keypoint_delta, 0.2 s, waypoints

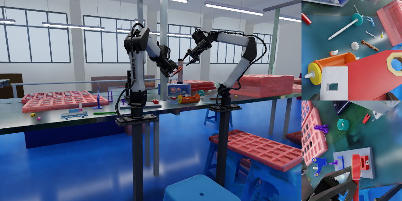R 241 -22 1348, -66 66 36, 71 70 1, 41. L 160 50 1342, 54 44 72, 70 -70 -11, 64. Camera 288, 0 18 98, 100 0 0

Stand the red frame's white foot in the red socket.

R500500500503503500497497500 L499498498472526504528471496
